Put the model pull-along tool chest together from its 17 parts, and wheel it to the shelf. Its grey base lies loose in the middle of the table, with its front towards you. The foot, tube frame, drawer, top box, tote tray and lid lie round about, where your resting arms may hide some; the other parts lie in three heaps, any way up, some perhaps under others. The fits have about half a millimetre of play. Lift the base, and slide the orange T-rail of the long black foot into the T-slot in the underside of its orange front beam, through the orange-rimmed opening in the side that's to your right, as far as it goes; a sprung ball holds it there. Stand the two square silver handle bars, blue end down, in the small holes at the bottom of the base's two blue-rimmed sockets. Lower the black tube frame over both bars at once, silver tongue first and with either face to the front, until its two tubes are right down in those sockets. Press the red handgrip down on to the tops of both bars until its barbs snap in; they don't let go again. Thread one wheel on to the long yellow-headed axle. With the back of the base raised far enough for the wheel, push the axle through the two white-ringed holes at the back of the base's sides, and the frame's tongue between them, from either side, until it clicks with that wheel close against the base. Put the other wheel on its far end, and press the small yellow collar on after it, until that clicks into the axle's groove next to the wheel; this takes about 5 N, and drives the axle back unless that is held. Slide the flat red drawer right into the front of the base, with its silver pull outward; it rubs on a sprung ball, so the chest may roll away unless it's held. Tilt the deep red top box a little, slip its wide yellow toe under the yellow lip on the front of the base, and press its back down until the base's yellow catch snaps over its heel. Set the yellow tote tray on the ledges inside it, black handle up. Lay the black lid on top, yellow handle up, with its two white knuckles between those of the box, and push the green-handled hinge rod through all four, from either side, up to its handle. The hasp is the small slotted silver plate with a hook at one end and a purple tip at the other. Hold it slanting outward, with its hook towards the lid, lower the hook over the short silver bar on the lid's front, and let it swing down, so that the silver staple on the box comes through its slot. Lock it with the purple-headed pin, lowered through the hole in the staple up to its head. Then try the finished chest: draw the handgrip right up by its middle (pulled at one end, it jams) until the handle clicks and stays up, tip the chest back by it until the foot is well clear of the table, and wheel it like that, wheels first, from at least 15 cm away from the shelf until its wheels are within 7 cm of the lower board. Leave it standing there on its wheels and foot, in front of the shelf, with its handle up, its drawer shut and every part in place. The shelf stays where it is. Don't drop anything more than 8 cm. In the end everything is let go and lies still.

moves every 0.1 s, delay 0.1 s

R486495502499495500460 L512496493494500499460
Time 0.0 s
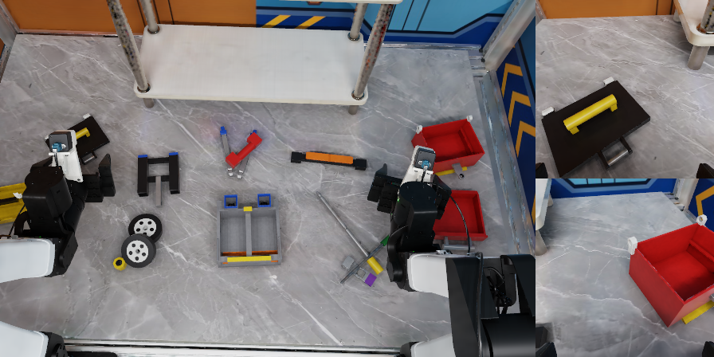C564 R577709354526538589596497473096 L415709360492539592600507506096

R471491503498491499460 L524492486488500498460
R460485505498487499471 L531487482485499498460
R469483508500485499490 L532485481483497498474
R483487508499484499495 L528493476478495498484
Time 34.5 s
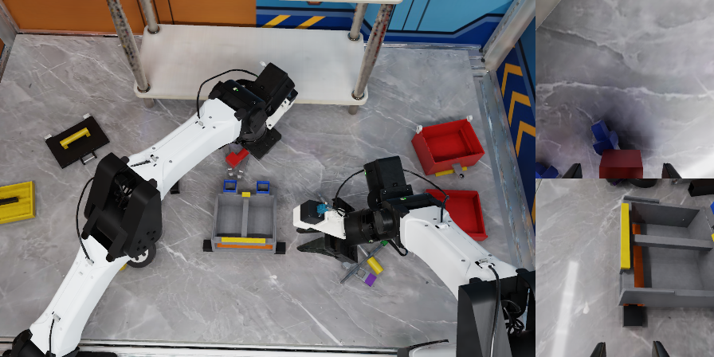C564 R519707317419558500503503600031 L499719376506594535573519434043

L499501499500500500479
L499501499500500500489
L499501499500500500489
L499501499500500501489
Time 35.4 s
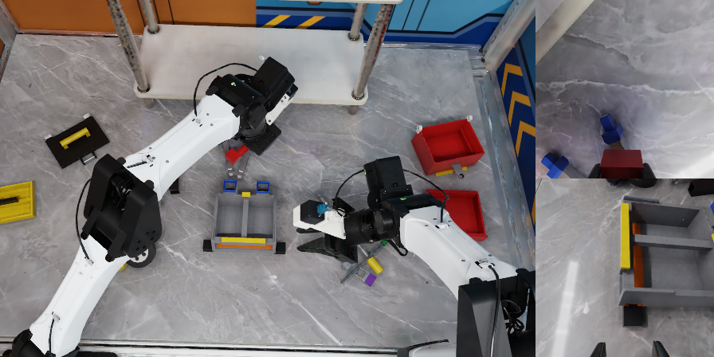C564 R519707317419558500503503600031 L498715376506594534573519434025

L453463490501493497490
L459461492504494495490
L467468490505492494490
L469476487505490493490
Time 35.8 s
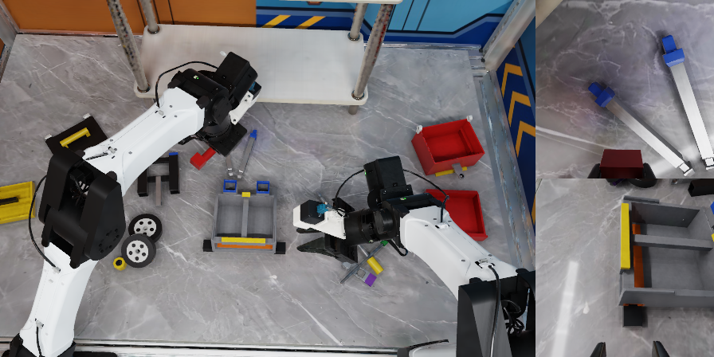C564 R519707317419558500503503600031 L480711371500596530578518440025

L469482485504488493490
L469484485505487493490
L469483486506486493490
L469484485506486493490
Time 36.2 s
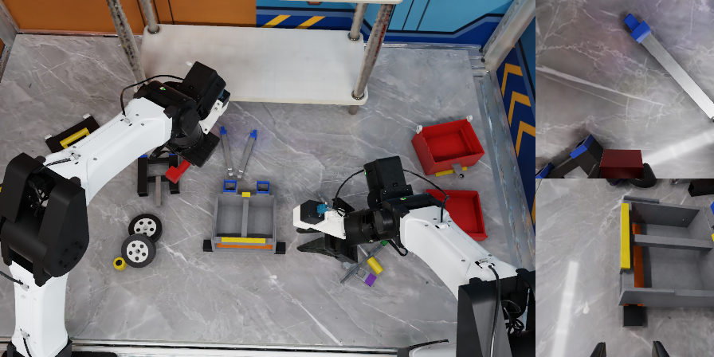C564 R519707317419558500503503600031 L467711363499596528584516448025

L482483493506489493490
L482484493505489493490
L479487491505488493490
L470490482503487494490
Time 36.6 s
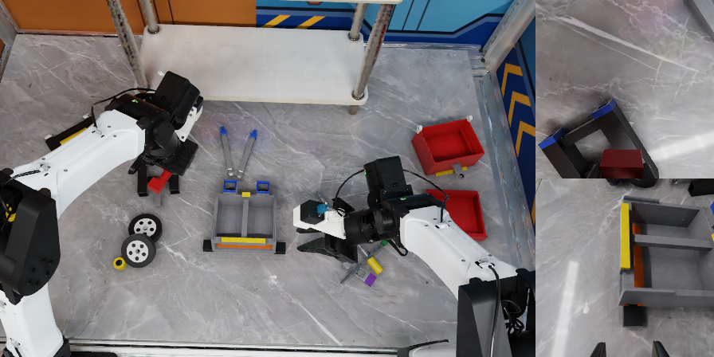C564 R519707317419558500503503600031 L458711358499596529590514458025

L479487489504490495490
L480486491505490495490
L478488489505489495490
L469492482503487495490
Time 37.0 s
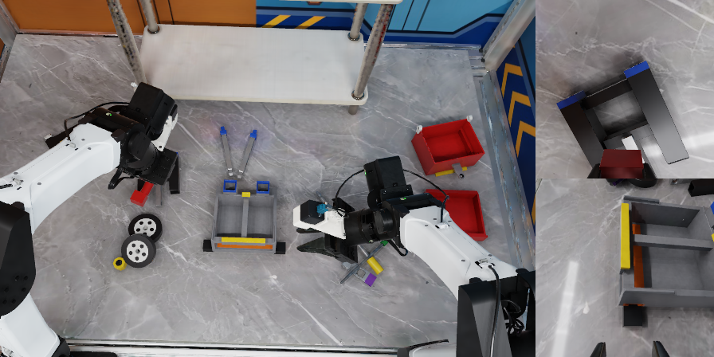C564 R519707317419558500503503600031 L449711352498596528594512467025

L477490489503489495490
L479489490504490495490
L477491488504489495490
L469494481503487495490
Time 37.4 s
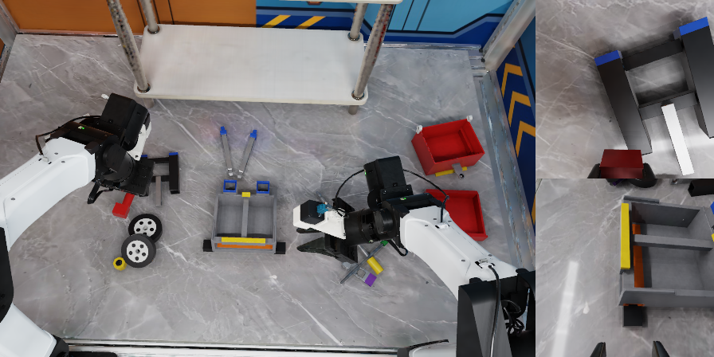C564 R519707317419558500503503600031 L439712347497596527597510478025

L477491489503490496490
L479491490504491496490
L477493488503490496490
L468496480502488496490
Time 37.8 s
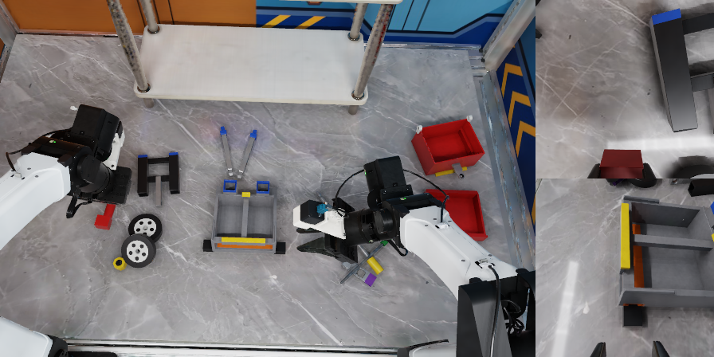C564 R519707317419558500503503600031 L430713341496596527599507488025

L477494487503491497490
L479494487503491497490
L477495486503491496490
L469496481502489496490
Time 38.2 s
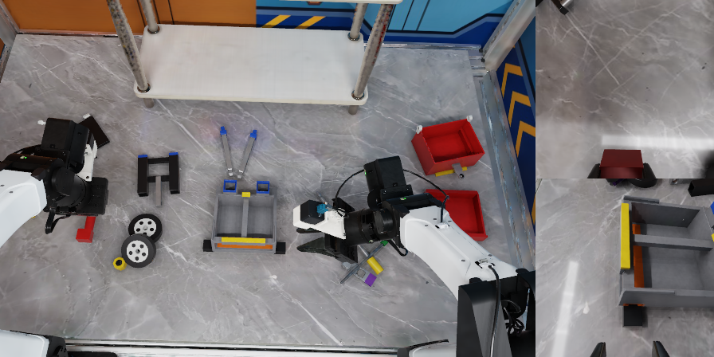C564 R519707317419558500503503600031 L420714335495597526600505500025

L477494488502492497490
L482497490502494498490
L485501489502496498490
L483504487501495497490
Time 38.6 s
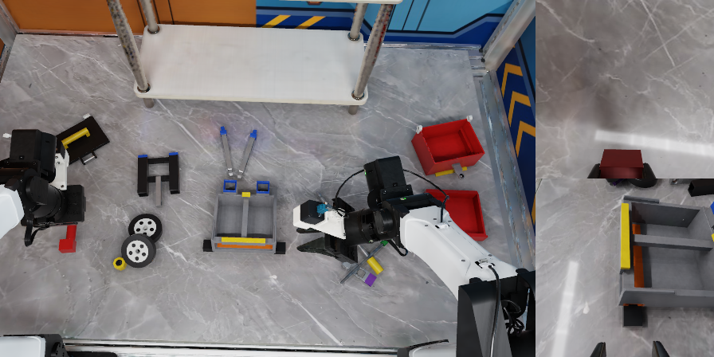C564 R519707317419558500503503600031 L412715330494597525599503511025

L485500492502496498490
L494501500504499499490
L501503504504501499490
L502505504504501499490
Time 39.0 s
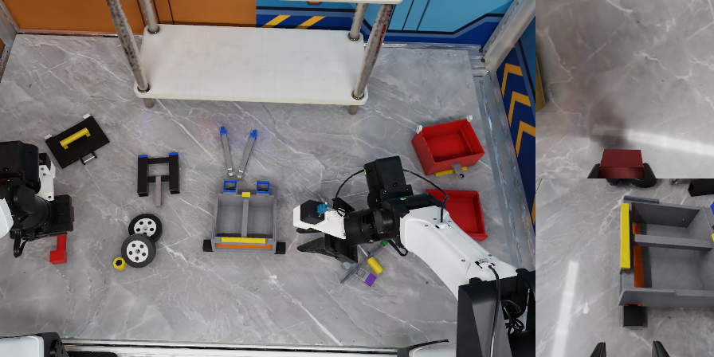C564 R519707317419558500503503600031 L407718326494597523599502516025

L502501506504501499490
L501502506503501500490
L501503505
L501506504
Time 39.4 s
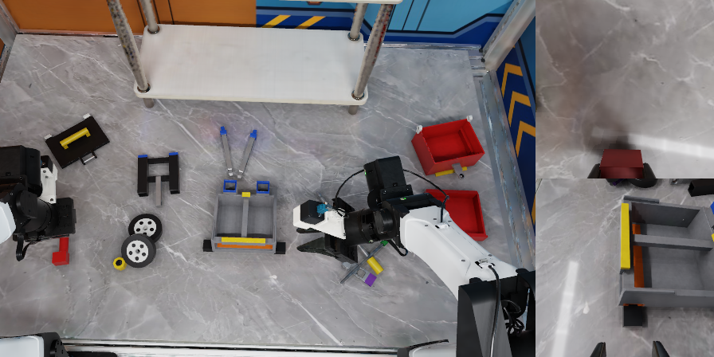C564 R519707317419558500503503600031 L407720327494597525599502516025

L501508502
L501505503
L501502503
L501502502
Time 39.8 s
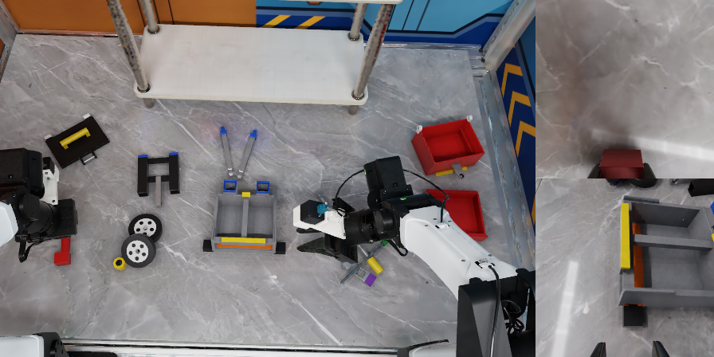C564 R519707317419558500503503600031 L407722327494597525599502516025

L501502501
L502502500
L502502500
L502502499
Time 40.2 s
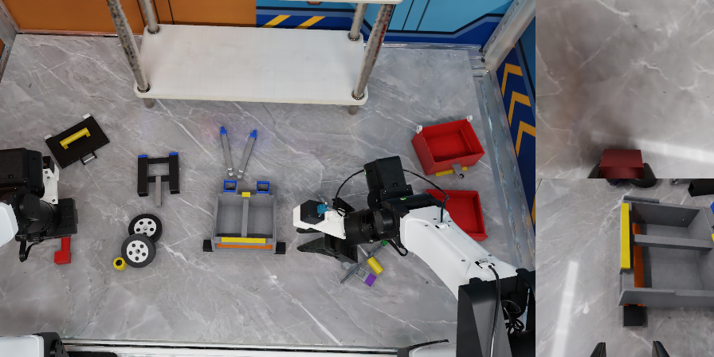C564 R519707317419558500503503600031 L407722328494596526599502516025

L501502499
L501502499
L501501499500500499523
L501501499500500500523
L501500499500500500515
L500496502
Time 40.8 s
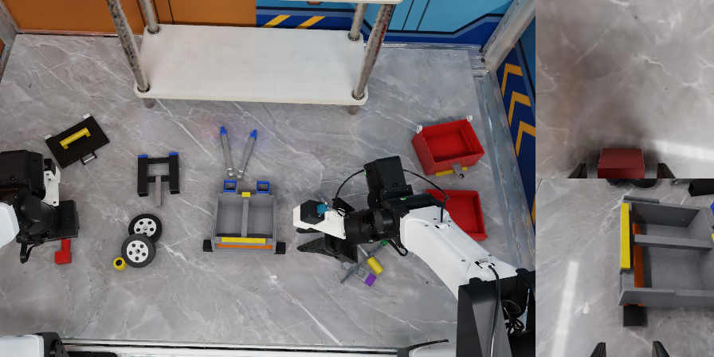C564 R519707317419558500503503600031 L407723327495597525599501516046

L499485501
L500475498
L509464501
L518457506
L529466513
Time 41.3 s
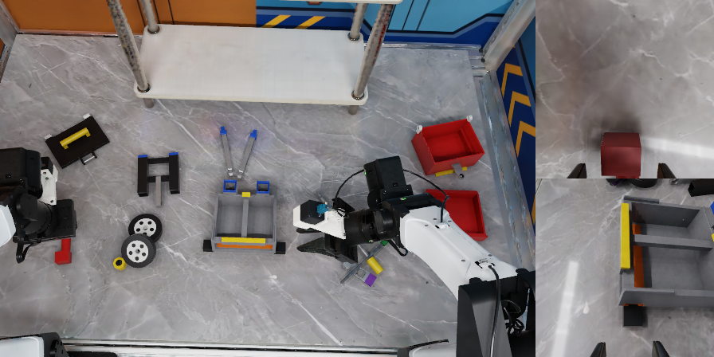C564 R519707317419558500503503600031 L408718327495596526599501515046

L534478515
L534487516498495501500
L520492511498494501500
L519492514499493501500
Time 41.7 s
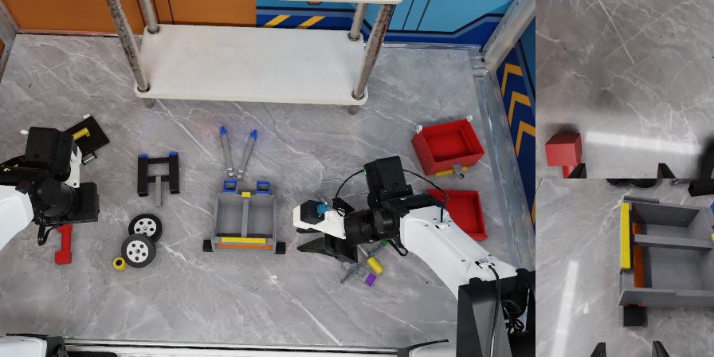C564 R519707317419558500503503600031 L421712332498596527599500511046

L522489517501493502500
L530488523501494502500
L523490517502495502500
L520490517501494502486
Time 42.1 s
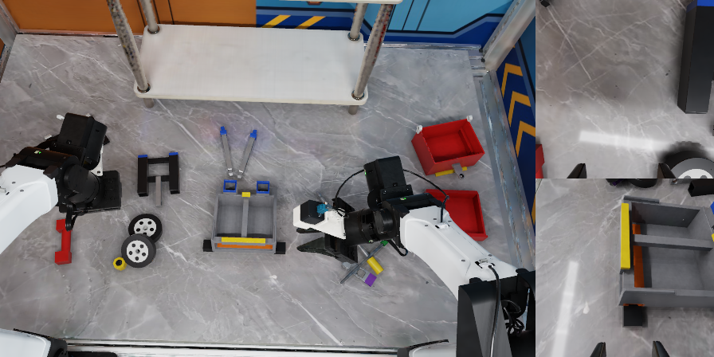C564 R519707317419558500503503600031 L430711337498597526599499512046

L522490518501494502486
L530488524501494502492
L523490517502496502500
L521490516501495502500
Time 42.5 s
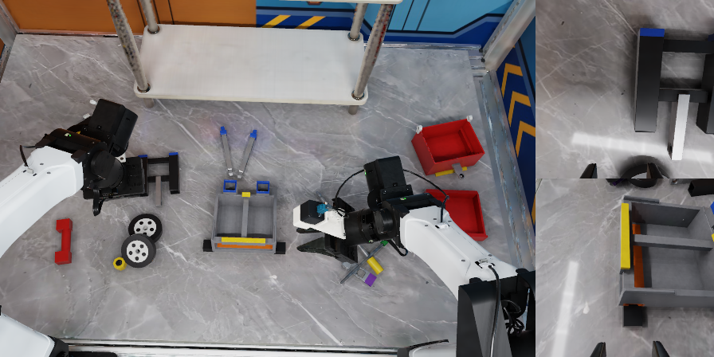C564 R519707317419558500503503600031 L440709343498596527599499513033

L521491516500494503500
L529490523501495503500
L522491516501496503500
L521491514501496503500
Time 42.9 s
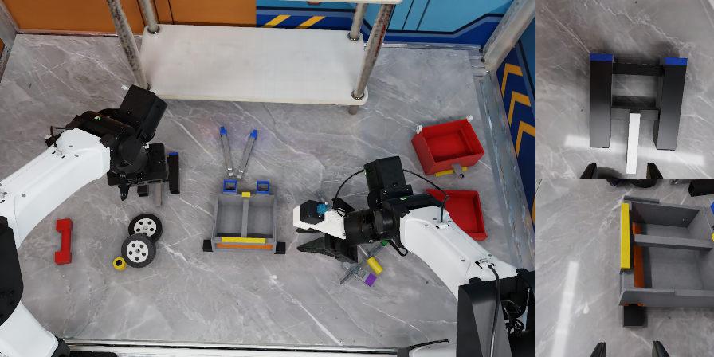C564 R519707317419558500503503600031 L450708349498596527599498514033

L522491515500495503500
L529490521500495503500
L521493514500496503500
L520493512500496503500
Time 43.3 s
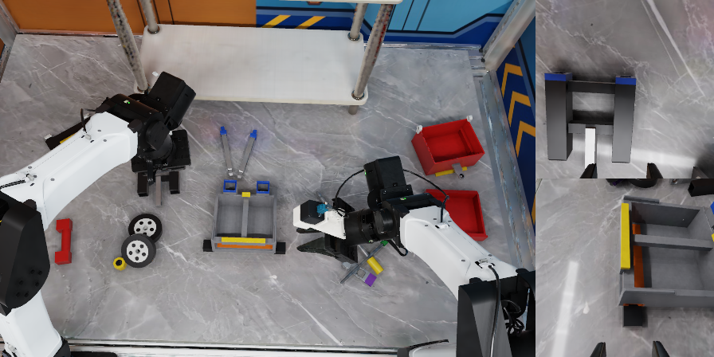C564 R519707317419558500503503600031 L460706355498596528599498516033

L520493512499496504500
L528491520500496504500
L521493513500497503500
L519494510499496504500
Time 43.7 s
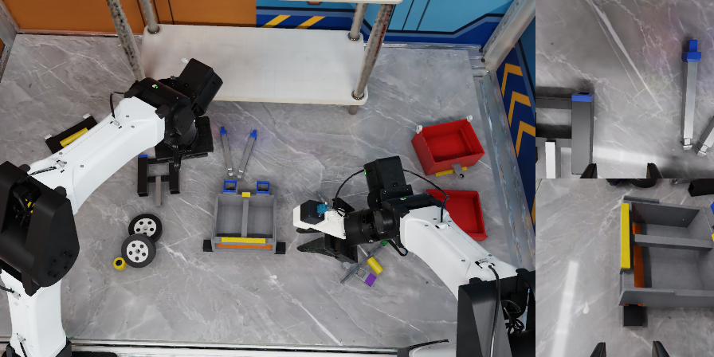C564 R519707317419558500503503600031 L470705361498596528599497516033

L519494511499496504500
L524493517500496504500
L520495510500497504500
L513499505498497505500
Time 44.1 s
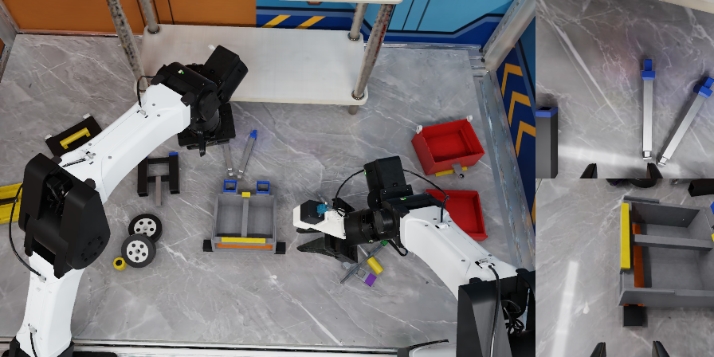C564 R519707317419558500503503600031 L479703367499596529598496517033

L507502504498496505500
L505503507499496505500
L504504505499497505500
L502503502499498505500
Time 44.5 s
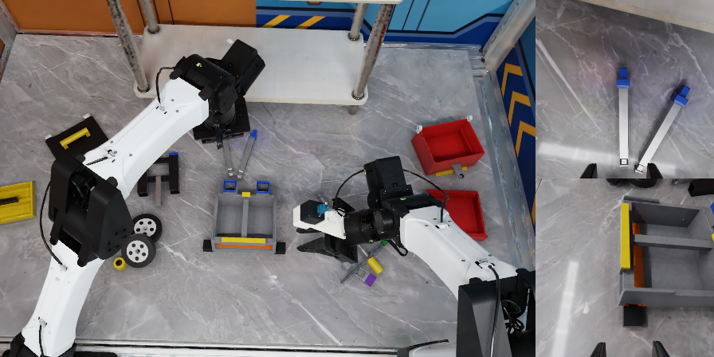C564 R519707317419558500503503600031 L484704371498596528598497519033

L499503501499498505500
L495505500499498504500
L494507501500498504500
L493508501500497504500
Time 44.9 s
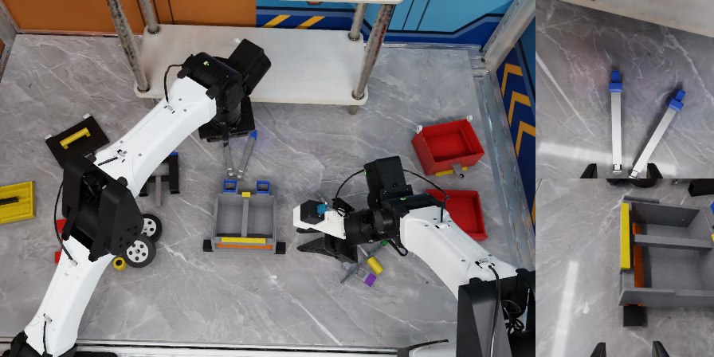C564 R519707317419558500503503600031 L486705372497596527598498519033

L493511502500497504500
L494508502500498504500
L494507502500498504500
L494506502500498504500
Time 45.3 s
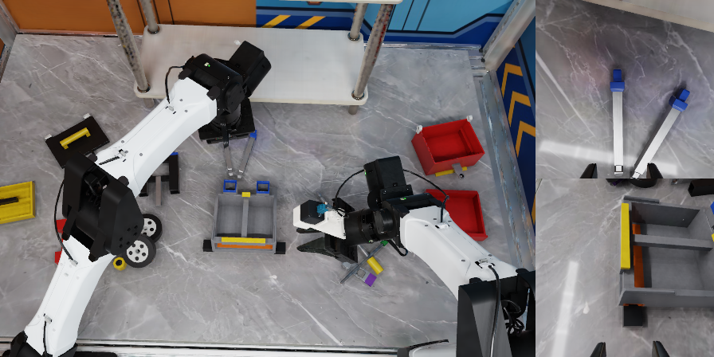C564 R519707317419558500503503600031 L486706371497596526598498519033

L494505502501498503500
L495503502501498503500
L495503501501498503500
L496500501501498503500
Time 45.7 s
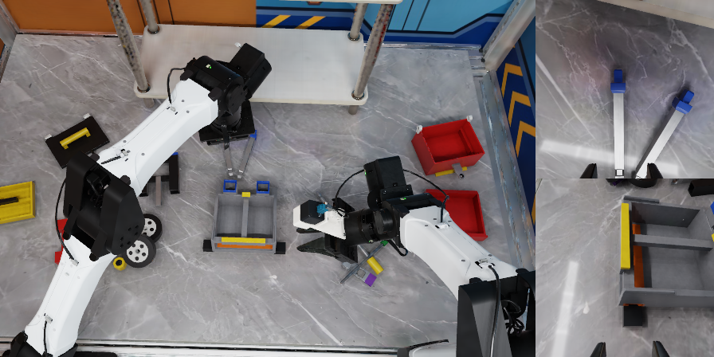C564 R519707317419558500503503600031 L485708371496596526598499519033

L497500501
L498500501
hold
hold
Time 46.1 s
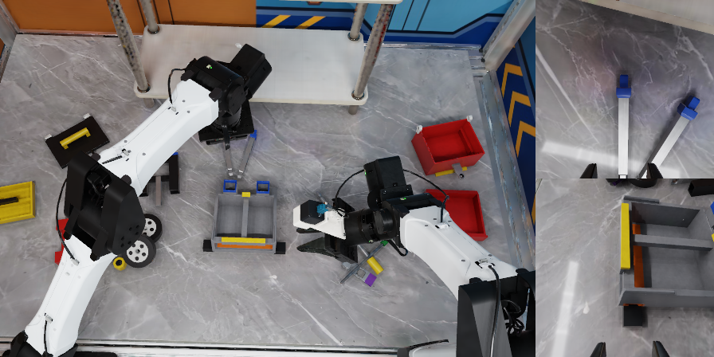C564 R519707317419558500503503600031 L485708372493596527598501521033

L500498499
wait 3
L500512502
L500523505
L500528506
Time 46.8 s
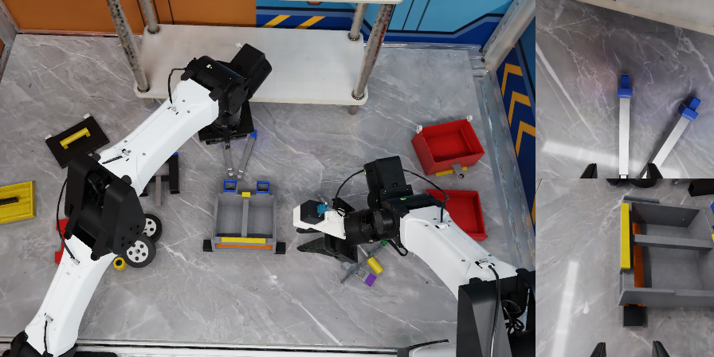C564 R519707317419558500503503600031 L484709372493596527598502521033

L501528507500501499500
L502525508
L501522508
L500518507
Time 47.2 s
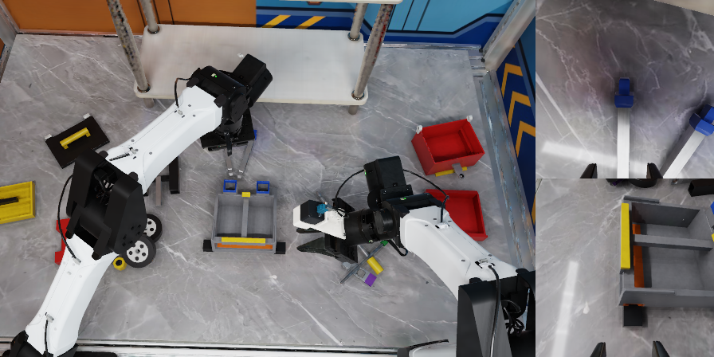C564 R519707317419558500503503600031 L485715372492596526598502521033

L499517507
L499516506
L498517505
L498517504
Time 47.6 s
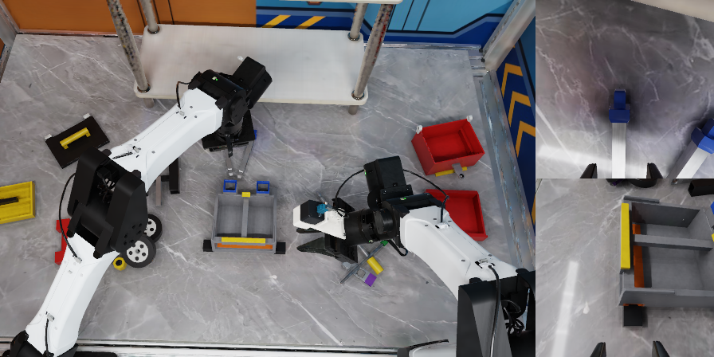C564 R519707317419558500503503600031 L485718374493596528598501521033

L498517503
L498515503
L498512502
L498510501
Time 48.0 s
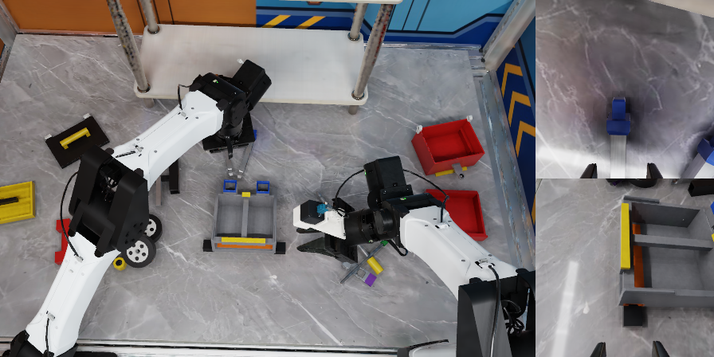C564 R519707317419558500503503600031 L485721375493596528598501521033

L498509501
L498508501
L498508500
L498507500
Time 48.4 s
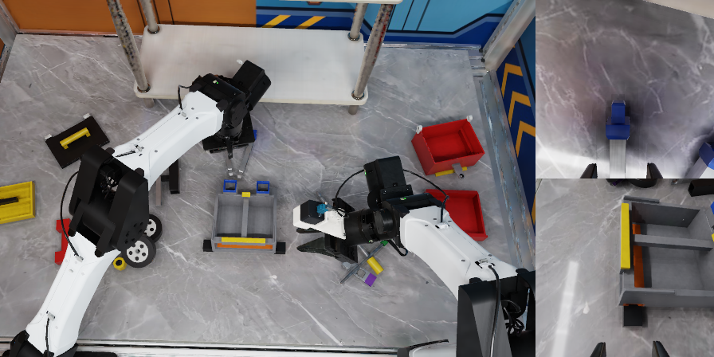C564 R519707317419558500503503600031 L485722375493596528598501521033

L500505499
L502502500
L502500500
L502500499
